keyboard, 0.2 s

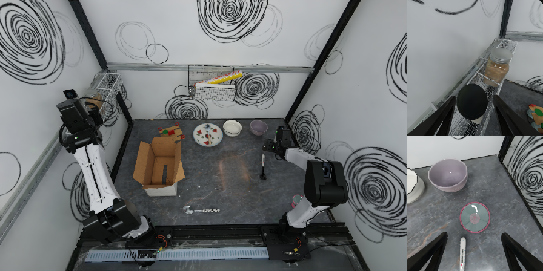R 423 784 587, 18 71 68, 97 -1 -24, 90. L -464 465 486, -58 31 75, 81 11 58, 66. Camera 884, 2 77 64, 100 -2 0

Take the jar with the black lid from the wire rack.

-
